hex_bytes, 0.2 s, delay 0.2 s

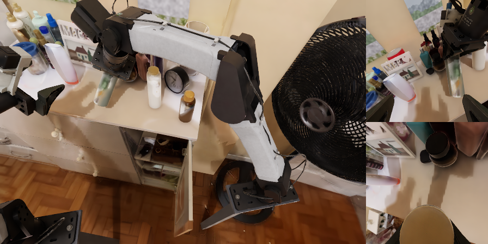R -184 397 462, -33 80 50, 91 41 -7, 46. L -311 334 346, 40 20 89, 81 38 -45, 91. Camera 557, 8 82 57, 100 -9 0

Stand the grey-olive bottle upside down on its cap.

7C67CF7DB849701926FAF7EA8268157F4819834000
